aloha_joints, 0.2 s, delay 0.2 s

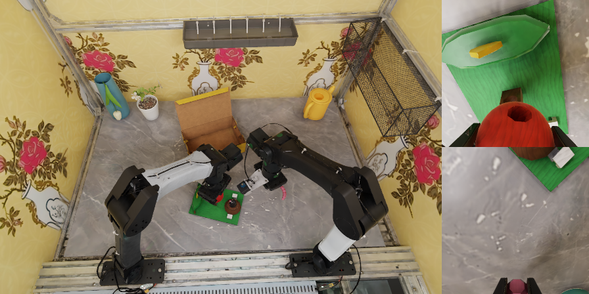R joints 32 96 73 -68 0 -84, 250 -147 104, -2 -1 -100, 90 44 -2, 15. L joints -50 111 84 -63 0 -105, 234 33 74, 0 0 -100, 83 -56 0, 57. Camera -122 11 919, 55 0 -84, -3 -100 -2
[-0.866, 1.929, 1.459, -1.098, 0.001, -1.834, 0.65, 0.557, 1.674, 1.270, -1.178, -0.007, -1.470, 0.17]

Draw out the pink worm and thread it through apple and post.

[-0.866, 1.929, 1.459, -1.110, 0.000, -1.837, 0.53, 0.557, 1.674, 1.271, -1.180, -0.007, -1.470, 0.00]
